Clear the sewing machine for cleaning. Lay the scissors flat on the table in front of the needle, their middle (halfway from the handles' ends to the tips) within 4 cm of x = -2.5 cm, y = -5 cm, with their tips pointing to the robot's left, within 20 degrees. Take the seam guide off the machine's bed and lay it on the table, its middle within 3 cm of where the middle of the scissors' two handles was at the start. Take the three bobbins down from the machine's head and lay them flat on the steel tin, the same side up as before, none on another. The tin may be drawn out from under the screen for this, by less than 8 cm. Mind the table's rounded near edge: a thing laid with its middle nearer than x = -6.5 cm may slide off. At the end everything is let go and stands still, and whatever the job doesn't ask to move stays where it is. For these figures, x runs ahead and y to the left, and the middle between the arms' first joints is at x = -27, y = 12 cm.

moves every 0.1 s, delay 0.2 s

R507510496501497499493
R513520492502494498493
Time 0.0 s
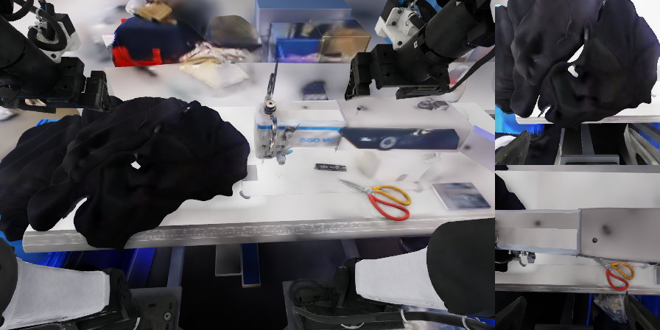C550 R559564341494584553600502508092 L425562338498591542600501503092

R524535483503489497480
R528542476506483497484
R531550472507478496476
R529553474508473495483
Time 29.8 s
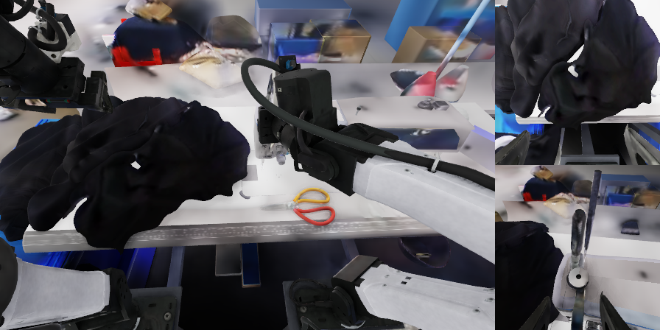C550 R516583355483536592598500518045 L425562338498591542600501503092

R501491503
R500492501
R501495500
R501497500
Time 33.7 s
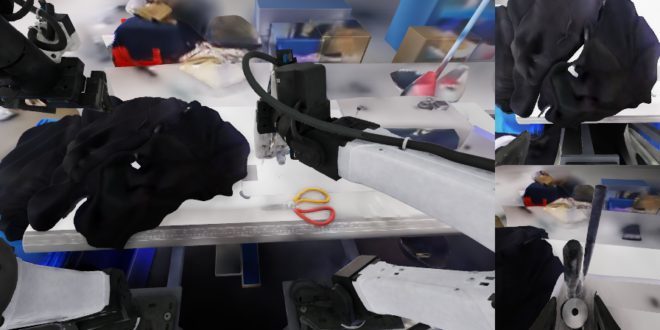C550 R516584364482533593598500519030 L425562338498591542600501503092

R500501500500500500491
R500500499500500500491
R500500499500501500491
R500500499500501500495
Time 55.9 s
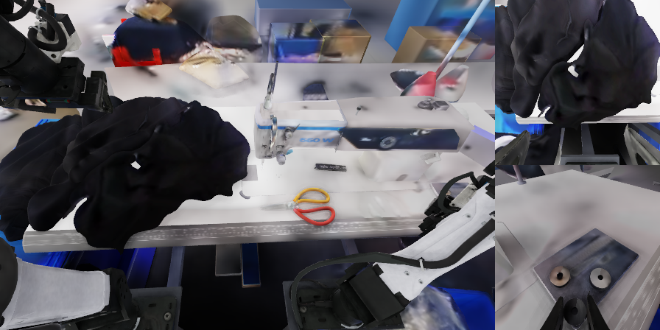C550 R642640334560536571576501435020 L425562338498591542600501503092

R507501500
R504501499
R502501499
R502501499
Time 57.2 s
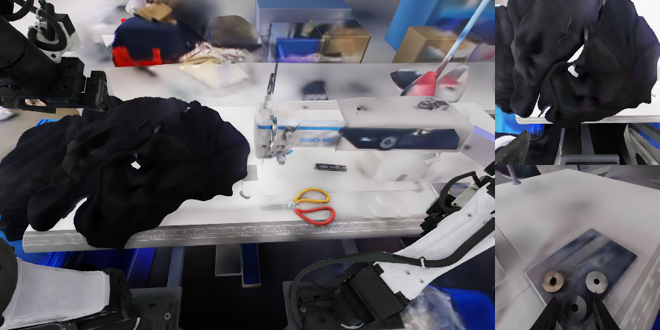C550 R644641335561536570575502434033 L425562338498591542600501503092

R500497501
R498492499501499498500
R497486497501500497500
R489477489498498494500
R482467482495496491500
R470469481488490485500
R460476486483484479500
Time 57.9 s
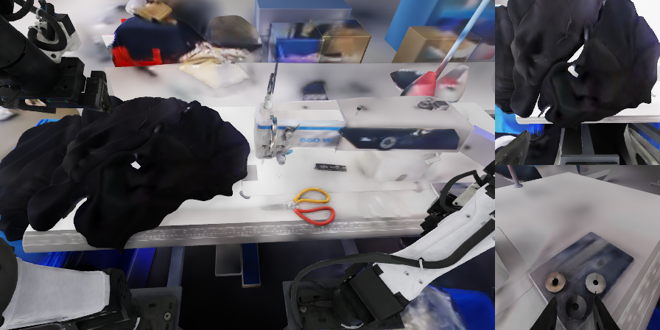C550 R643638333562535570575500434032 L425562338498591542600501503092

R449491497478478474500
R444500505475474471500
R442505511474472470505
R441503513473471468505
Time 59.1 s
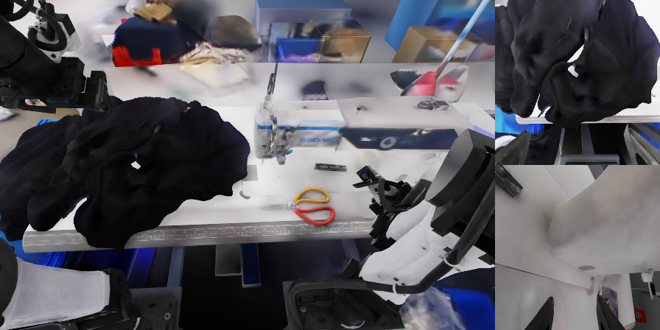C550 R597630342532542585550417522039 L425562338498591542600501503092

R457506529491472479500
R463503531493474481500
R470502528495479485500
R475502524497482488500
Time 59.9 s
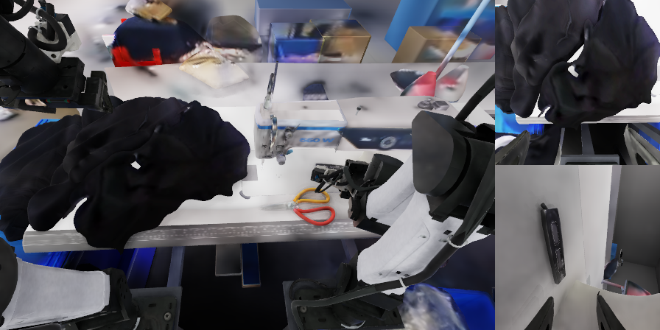C550 R577631361507546588507411546039 L425562338498591542600501503092

R494501514502499499500
R495500514
R494503513501500500500
R494502514502500501500
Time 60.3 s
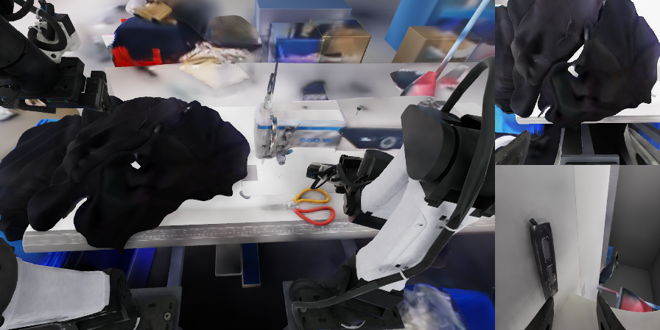C550 R575631366506544590503410544039 L425562338498591542600501503092

R494501514
R495502514502501501500
R494501514
R494502513502501501500
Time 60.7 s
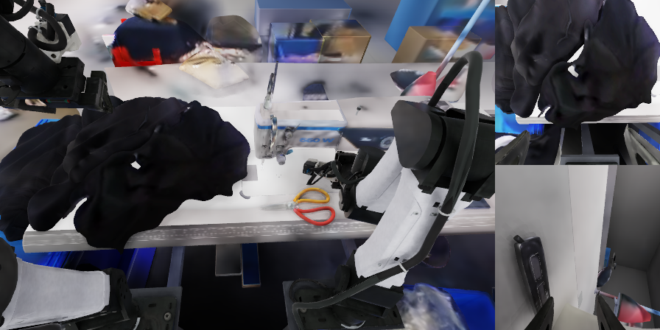C550 R573631370505542591503409542039 L425562338498591542600501503092

R495502513
R495502513502501501500
R494502513
R494502513502500501500
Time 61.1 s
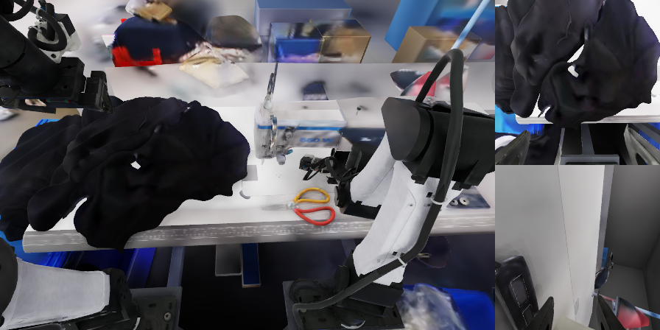C550 R572632375506540592503408540039 L425562338498591542600501503092

R496501508
R497501504
R497501501
R497501501
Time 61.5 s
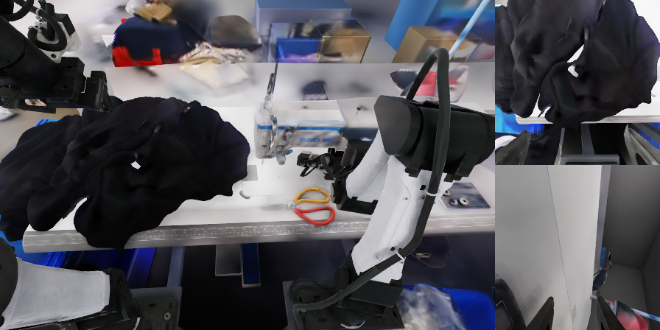C550 R571632378506538592502407538039 L425562338498591542600501503092

R497501501
R497501501
R497501501
hold
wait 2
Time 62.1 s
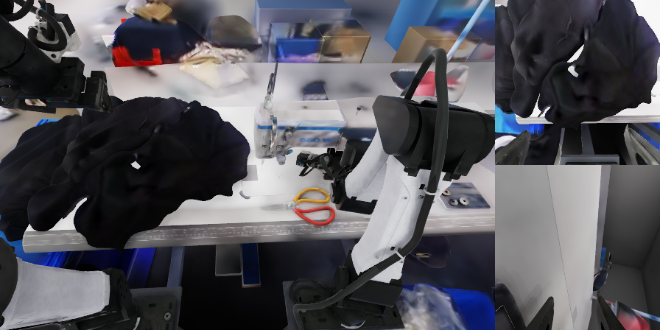C550 R570632379506538592503407538039 L425562338498591542600501503092

hold
R500505499
R499510499
R499514498
R499514498
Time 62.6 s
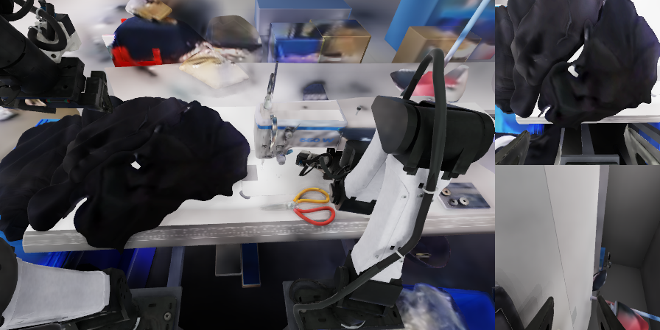C550 R570633379506537593503407537039 L425562338498591542600501503092

R500512499
R500513499
R500513497497500501500
R499513494496500501500
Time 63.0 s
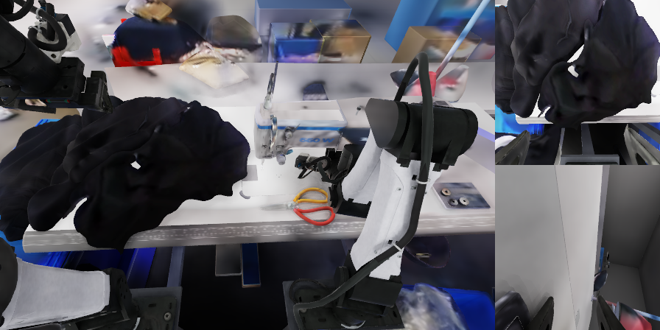C550 R571635380506534594503406534039 L425562338498591542600501503092

R502514486492500501500
R506514479488500501500
R510513472485500502500
R512512466484500501500
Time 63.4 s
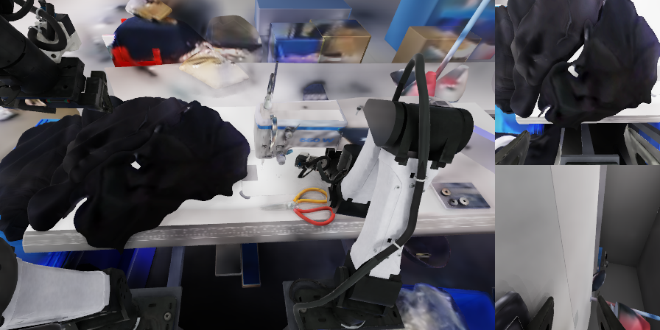C550 R571635380506536593503407536039 L425562338498591542600501503092

R512511464486500501500
R509511464487499501500
R507510466489500501500
R506510466490500501500
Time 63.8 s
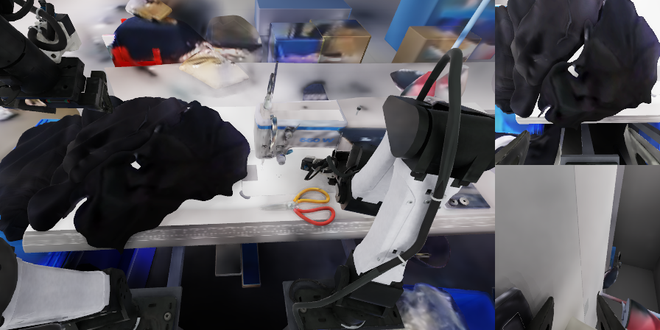C550 R575636374507547588505412547039 L425562338498591542600501503092

R505510467492501501500
R504510467493501500500
R503510467493502501500
R503510467493502501500
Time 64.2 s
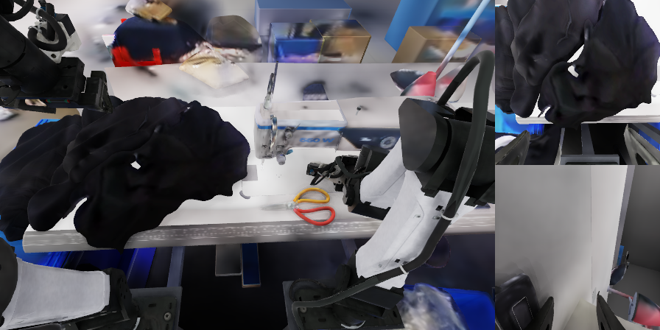C550 R577636366508553585507415552039 L425562338498591542600501503092

R504509466493502501500
R504509467494502501500
R503509467494502501500
R502509468494501501500
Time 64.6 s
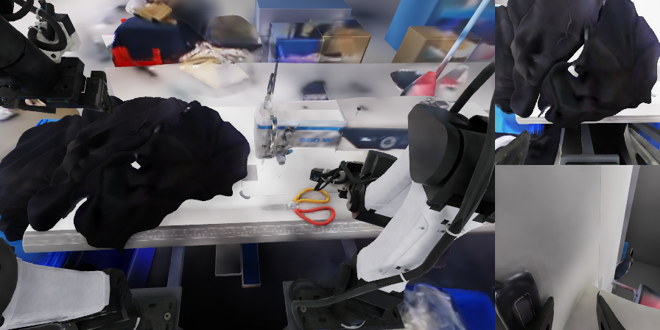C550 R579636361511555583509416554039 L425562338498591542600501503092

R502509468494501501500
R501509468494501501500
R501509468494501501500
R501509469494502501500
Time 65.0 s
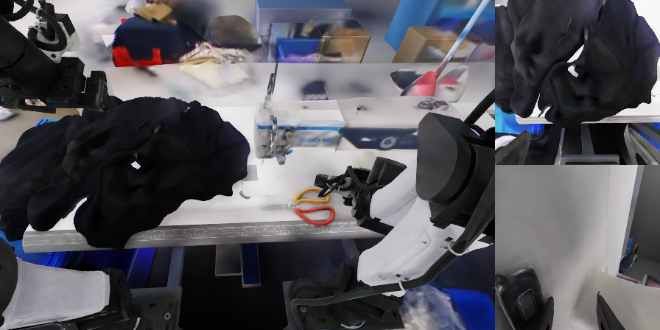C550 R582636354513557581511418556039 L425562338498591542600501503092

R500509470494501501500
R500509471495501501500
R498509477496500501500
R495509483496499501500
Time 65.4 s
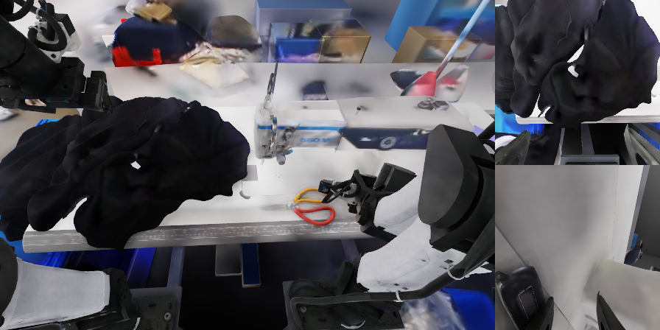C550 R584636347517560578514420558039 L425562338498591542600501503092

R494502486497498501500
R494495487
R495487489500499500500
R498479494503499498500
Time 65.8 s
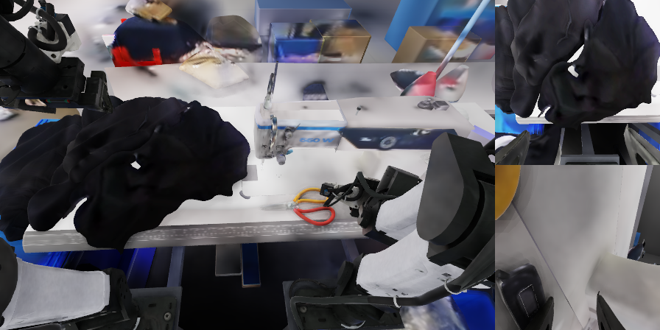C550 R583636344516563576515422561039 L425562338498591542600501503092

R499478497504499498500
R500480498504499498500
R501485500503499498500
R502489502503499499500
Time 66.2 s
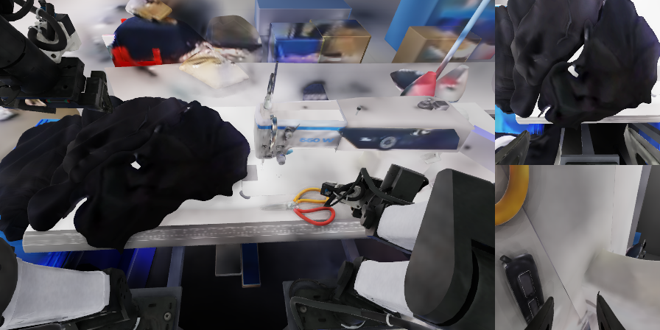C550 R582631342517561577514421560039 L425562338498591542600501503092

R502493501
R501495501
R501495501
R501495501
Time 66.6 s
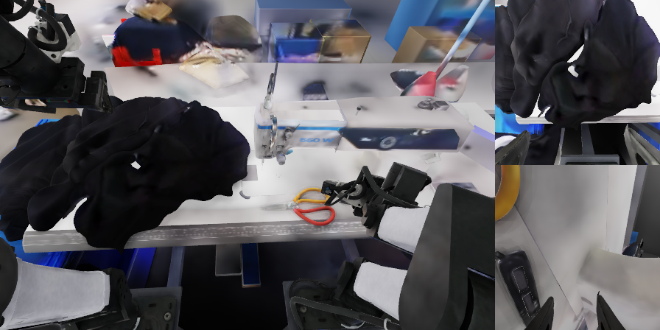C550 R583630342517560578514420559039 L425562338498591542600501503092

R501496501
R500497501
hold
hold
hold
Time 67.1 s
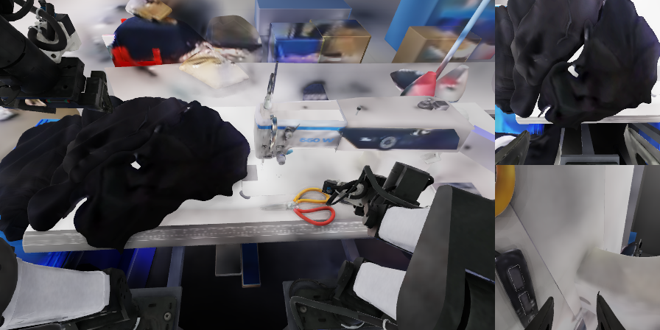C550 R583629343517559579513419558039 L425562338498591542600501503092

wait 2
R500491497498500502500
R500482496496500505500
R501472498496499508505
R501470500496499511505
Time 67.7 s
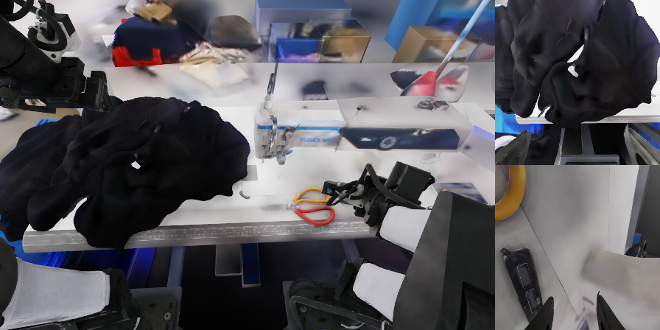C550 R582629341515563576516422561039 L425562338498591542600501503092

R499480500494498514500
R498489500493498516500
R497499500491497519500
R495507499489497522500
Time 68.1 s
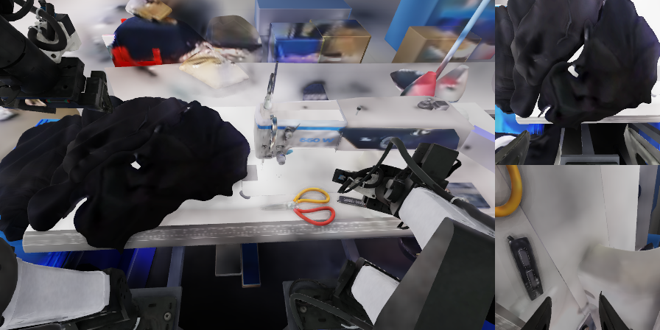C550 R583621339505572569528433569043 L425562338498591542600501503092

R495510499489497522505
R494510500489497522505
R494510500489497522500
R495510500489497522500
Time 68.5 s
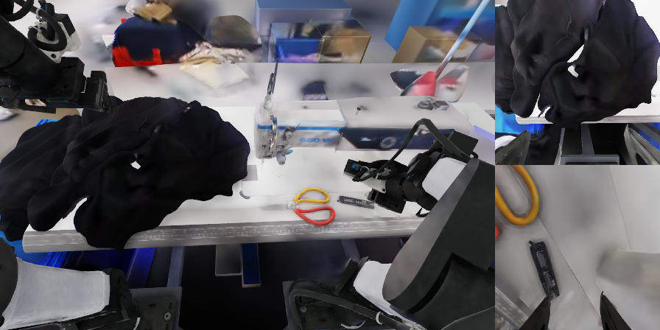C550 R583625337486582556542453578048 L425562338498591542600501503092

R496510499489497522500
R496511499489498522500
R496511499489498521505
R495511499490498521505
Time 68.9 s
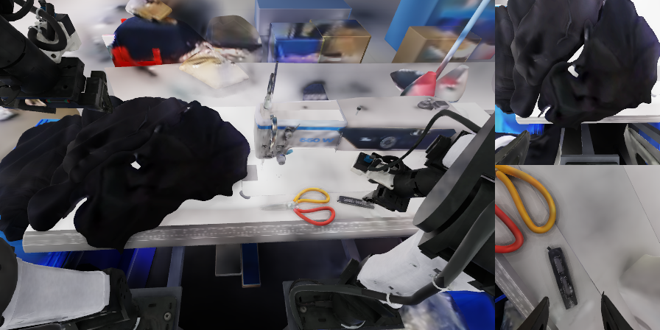C550 R582628336467584544549475584048 L425562338498591542600501503092

R496513502492498517500
R496516504494498514500
R496517506496499510500
R495518507498499507500
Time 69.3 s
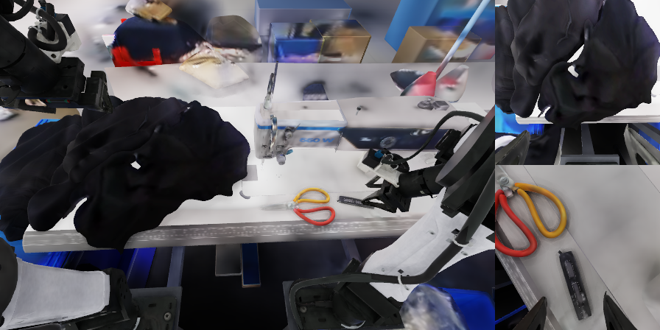C550 R581632336449580533551497586052 L425562338498591542600501503092

R495513505499499504500
R495509503499500503500
R495506502
R495505501
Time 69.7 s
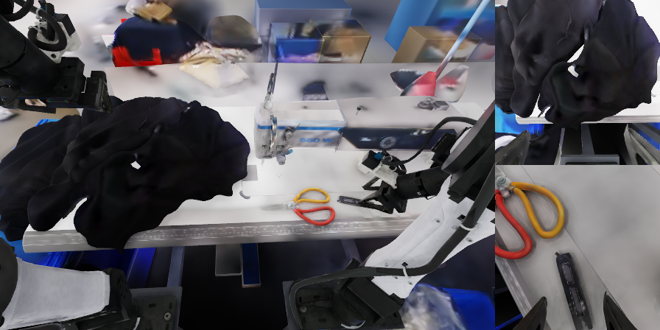C550 R582636336446578531551501586052 L425562338498591542600501503092

R494505501499500503500
R494505501499500503500
R495505500
R495504500
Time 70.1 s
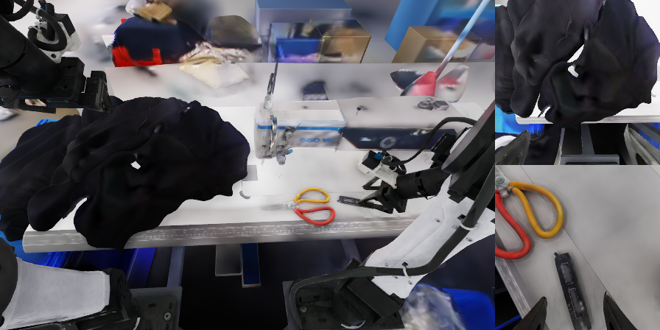C550 R581636337446578532551501586052 L425562338498591542600501503092

R497502499
R497501499
R498501498
R498501498
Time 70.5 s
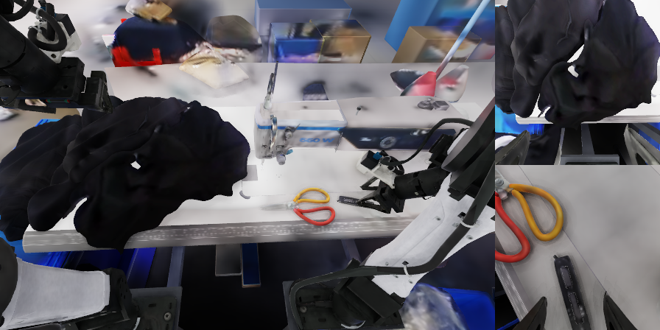C550 R580637337444577531551502586052 L425562338498591542600501503092

R498501498
R498501498
R498501498
R498502498
R499501498
R499501499
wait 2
R498507500500499500500
R497514500500498500500
R496516499
R497515499
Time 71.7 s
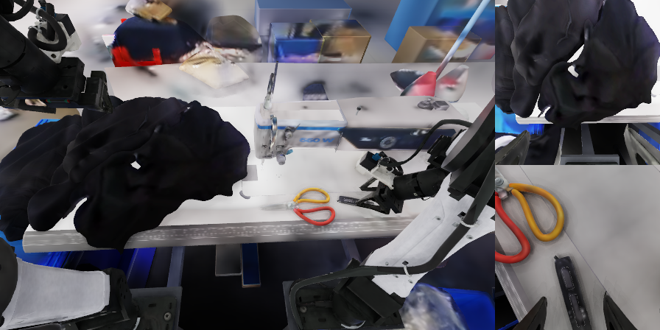C550 R580639337444577531550502586052 L425562338498591542600501503092

R499511500
R499509500
R500505500
R500504499
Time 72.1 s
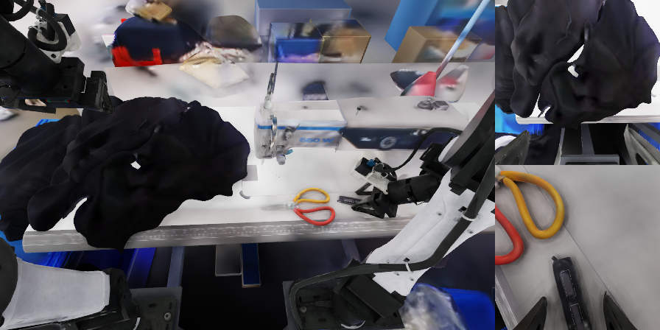C550 R579643337444577530550502587052 L425562338498591542600501503092

R500504499
R500504499
R500504499499498499494
R500504499499498499494
R501504499499498499488
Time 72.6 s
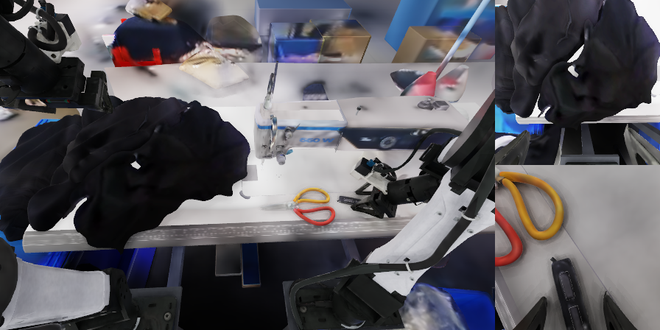C550 R579643337443576531550502586051 L425562338498591542600501503092

R501504499499498499488
R502504499499498498488
R503504499499498498488
R504504499499499497488
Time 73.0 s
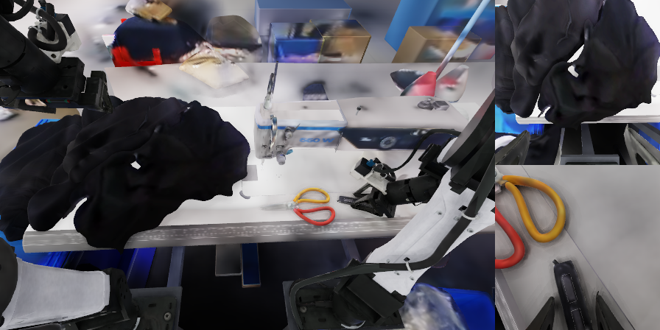C550 R578643337442575531550503586035 L425562338498591542600501503092

R504504499500499497488
R505504499499499497488
R504503498499499497489
R504503498498499497490
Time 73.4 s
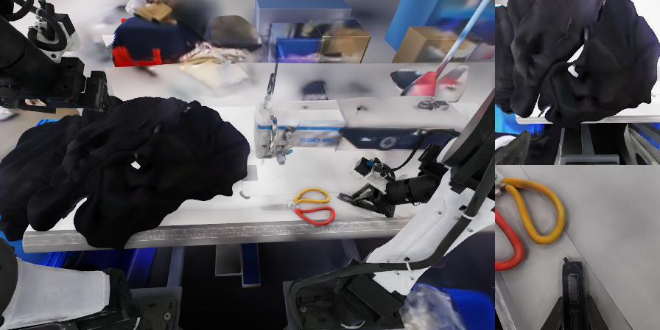C550 R578643338441575531550503587019 L425562338498591542600501503092

R504503498498499497490
R504503498499499497494
R504503498499499497494
R504499497500499496494
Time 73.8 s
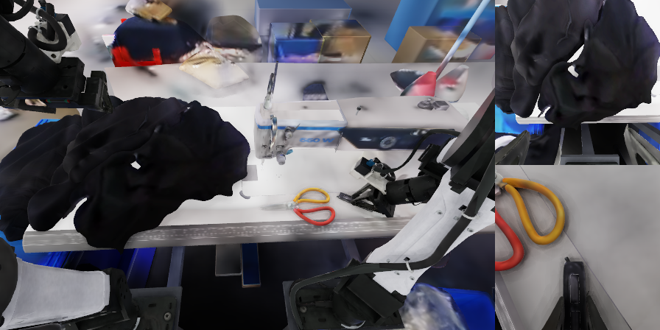C550 R578643338441575531550503587018 L425562338498591542600501503092

R504495497501499495504
R504490495502500493500
R504485493504501492500
R504482491504502492500
R504480492504503494500
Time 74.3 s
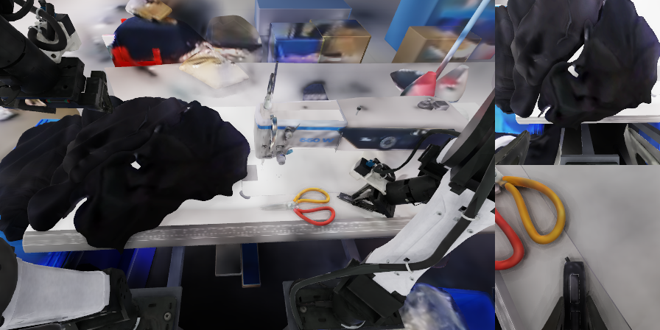C550 R578642337443576532549501587019 L425562338498591542600501503092

R504482497505503497500
R504484500505503498500
R502487500504503500500
R501487501504503500500
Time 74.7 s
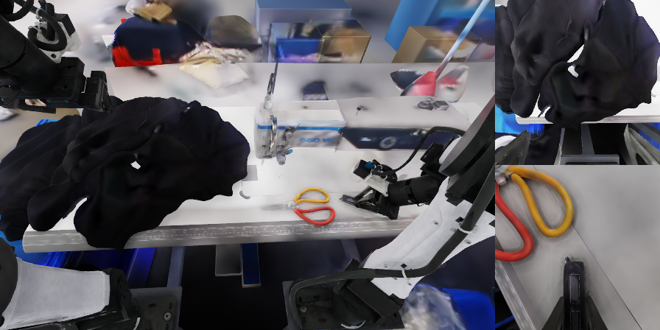C550 R579640335448580532549497587019 L425562338498591542600501503092

R501487501504503500500
R501487501504503500500
R502489502504502501500
R500493502503502502500
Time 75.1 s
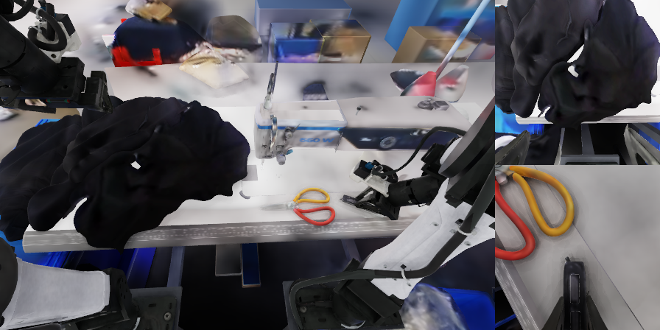C550 R579639334450580533549496587019 L425562338498591542600501503092

R498496502
R498497501
R498498501
hold
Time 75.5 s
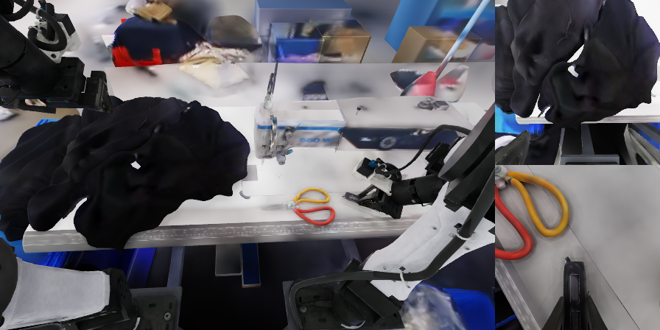C550 R580637335450579536551493586019 L425562338498591542600501503092

hold
hold
R512499499498504501500
R523498498497507503500
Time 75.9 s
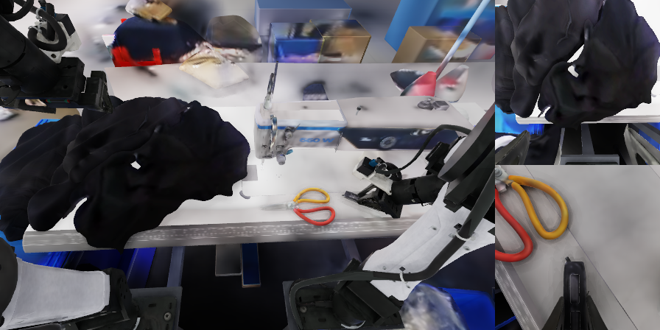C550 R580637335449578537551493586018 L425562338498591542600501503092

R542497500497511503500
R554498504497513503500
R551503507498511502500
R543508509498509502500
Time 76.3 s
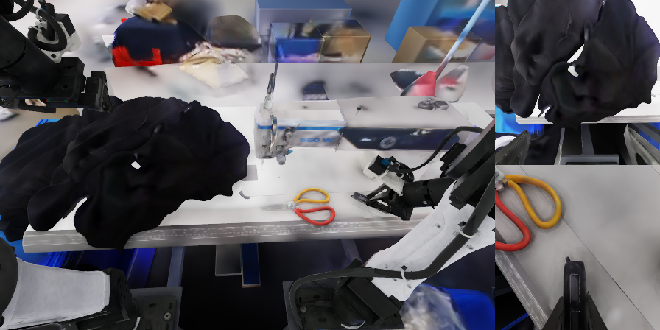C550 R589636333450577539561500579018 L425562338498591542600501503092

R530514510498505501500
R523517511
R515516509
R512514507
